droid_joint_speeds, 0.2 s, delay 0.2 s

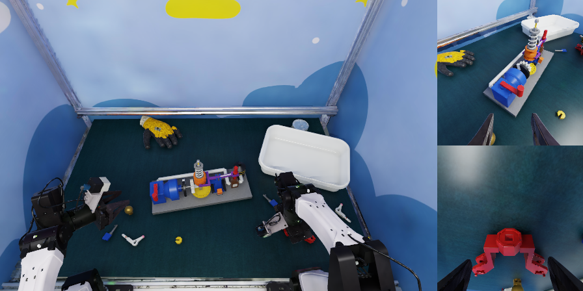R joints 9 74 43 -58 11 -99, 198 -306 55, 5 -18 -98, 96 29 0, 83. L joints 17 42 32 -32 56 36, 233 234 198, 65 -66 -38, -71 -70 -1, 42. Camera -125 -58 883, 64 -1 -77, -1 -100 0

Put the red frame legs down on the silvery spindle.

[-0.02, 0.04, -0.06, 0.09, 0.00, -0.02, 0.13, 0.00, 0.00, 0.00, 0.00, 0.00, 0.00, 0.57]
